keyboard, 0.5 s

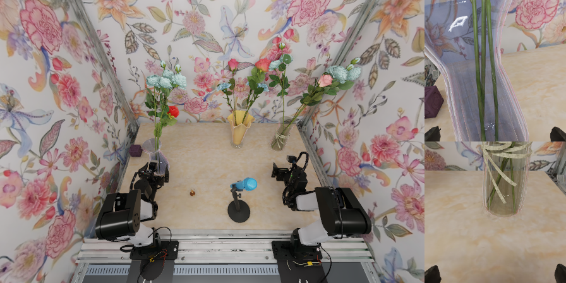R 374 790 503, 8 29 95, 100 -4 -7, 94. L -279 760 478, 1 9 100, 98 19 -3, 94. Camera 881, 0 77 64, 100 0 0

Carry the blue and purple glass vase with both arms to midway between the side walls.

L> a39 r24 s4 i1 e17 l7
